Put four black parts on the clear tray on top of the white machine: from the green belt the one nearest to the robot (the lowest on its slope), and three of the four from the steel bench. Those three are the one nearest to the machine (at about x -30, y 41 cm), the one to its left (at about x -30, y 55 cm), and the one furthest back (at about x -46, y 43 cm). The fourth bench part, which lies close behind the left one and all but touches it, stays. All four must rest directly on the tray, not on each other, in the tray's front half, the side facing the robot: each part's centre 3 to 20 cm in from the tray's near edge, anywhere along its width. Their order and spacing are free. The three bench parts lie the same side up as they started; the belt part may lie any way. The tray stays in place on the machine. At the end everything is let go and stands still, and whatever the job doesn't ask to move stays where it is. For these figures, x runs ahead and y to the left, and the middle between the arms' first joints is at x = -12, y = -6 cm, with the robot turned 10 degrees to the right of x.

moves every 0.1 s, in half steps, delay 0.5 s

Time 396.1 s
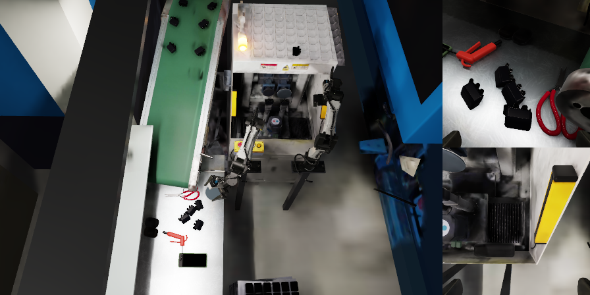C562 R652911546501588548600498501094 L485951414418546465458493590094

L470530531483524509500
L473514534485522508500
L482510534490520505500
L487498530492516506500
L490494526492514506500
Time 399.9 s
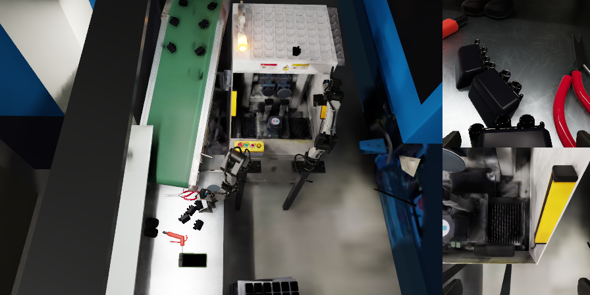C562 R652911546501588548600498501094 L467985413411539478476500597094

L509514497507494492476
L510510503509498492488
L513496506509498492488
L516480509509498492488
L515470506506498495490
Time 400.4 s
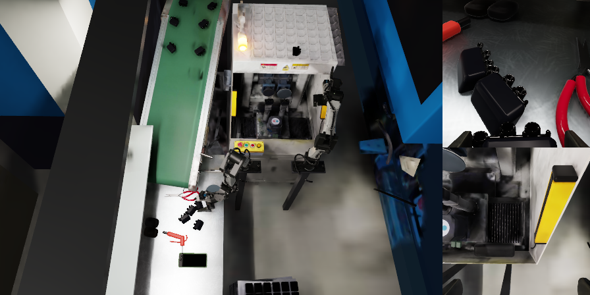C562 R652911546501588548600498501094 L466985411411538476474500596064

L511462505500500500490
L508474509
L510484509
L508488509
L508486509
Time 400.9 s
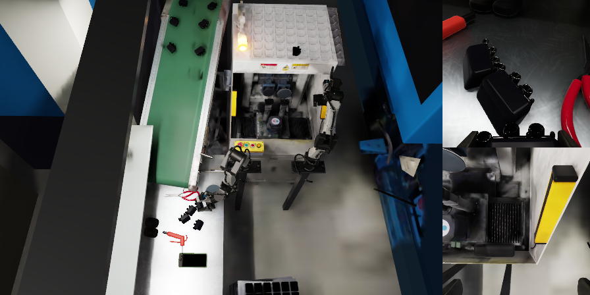C562 R652911546501588548600498501094 L467983410412541475471498596063

L508486507
L507484506
L507486506
L504492507
L502498507
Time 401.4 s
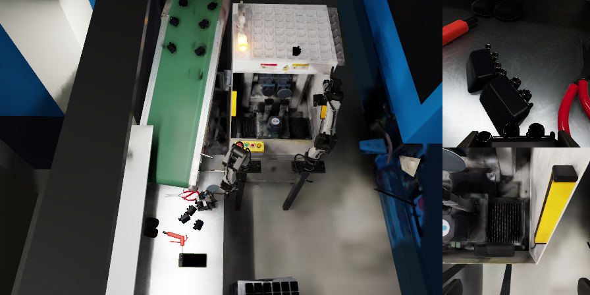C562 R652911546501588548600498501094 L467982410413542475471498596063

L500500506
L498500506
L496498505
L496498505
L497498503
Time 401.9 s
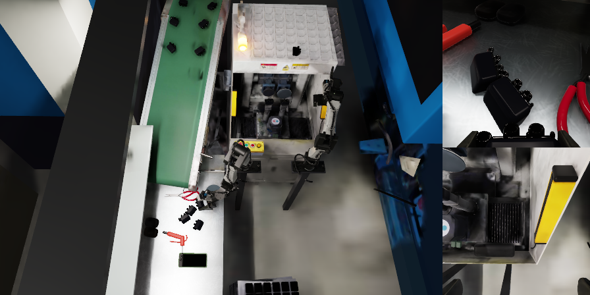C562 R652911546501588548600498501094 L468980410413541473470499595063

hold
hold
hold
L504498499502500499490
L509496498505498497490
